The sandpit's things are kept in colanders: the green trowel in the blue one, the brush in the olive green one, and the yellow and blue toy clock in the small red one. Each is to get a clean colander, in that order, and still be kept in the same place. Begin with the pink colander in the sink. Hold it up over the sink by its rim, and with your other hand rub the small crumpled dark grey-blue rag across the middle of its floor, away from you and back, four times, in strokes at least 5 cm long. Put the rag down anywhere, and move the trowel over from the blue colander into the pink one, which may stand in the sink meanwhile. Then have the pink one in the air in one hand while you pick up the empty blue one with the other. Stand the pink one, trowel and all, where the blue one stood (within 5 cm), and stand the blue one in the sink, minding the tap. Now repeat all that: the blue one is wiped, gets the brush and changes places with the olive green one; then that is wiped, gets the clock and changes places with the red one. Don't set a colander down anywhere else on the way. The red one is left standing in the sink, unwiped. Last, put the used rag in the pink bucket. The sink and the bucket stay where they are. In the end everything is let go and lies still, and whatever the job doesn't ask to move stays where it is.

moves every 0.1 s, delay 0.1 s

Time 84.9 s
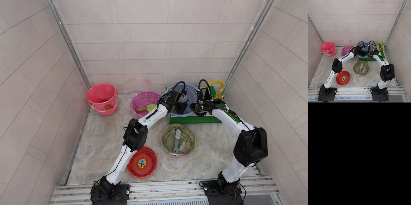C550 R568686394491584553431456557012 L554695405561564547428519567032

R500479483511502504490 L499485539528495501490
R498482476510500504490 L496479553535492501490
R496487480508499503490 L497482549532492501490
R497494486506499502490 L496491543526493501490
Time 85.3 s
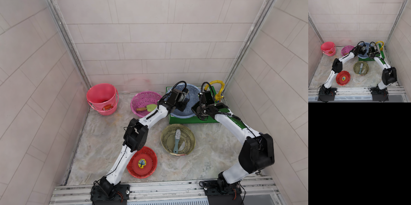C550 R569684388491581558433452557012 L555688413561551561427504569032

R498497498505500502490 L495506524512495502490
R498496506505499502490 L494513507501498503490
R498489517505499502490 L496518483487502503490
R498487526505499501490 L497525465476505504490
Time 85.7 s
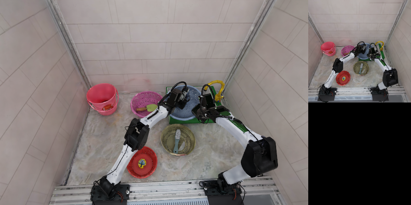C550 R569686386490581558433452556012 L555687419558543569425495566032

R498482534506499501490 L497531449467507504490
R498475537507499501490 L497530438461508504490
R499469532508500502490 L498524442465508503490
R499468526509500502490 L499521447469507503490
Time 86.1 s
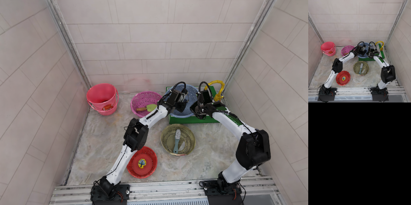C550 R568687393491583555432454557012 L554693410560558555428510568032

R499480508509499502490 L496496469482504503490
R501489497509500503490 L491472487493503503490
R502491492510501503490 L490454497503501502490
R503494484507501502490 L488446507511499501490
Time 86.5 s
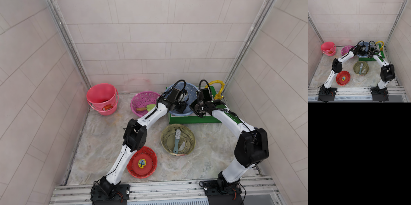C550 R567686394489582557432452555012 L553689404561565545429520568032

R503493489505501502490 L490467504509499502490
R502492495505501501490 L491476502507499502490
R501493498504501501490 L493476501506500501490
R502495497 L494476500505500500490
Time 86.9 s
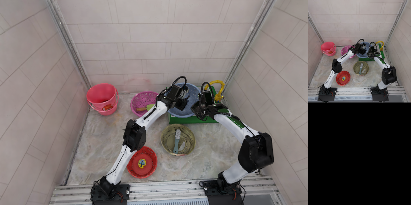C550 R568686391488580559433450554012 L552684405560564548429516568032

R502495496 L495476500504500499490
R502494496 L495476500504500499490
R502494497 L496476500504500499490
R501496499 L497481501504500499490
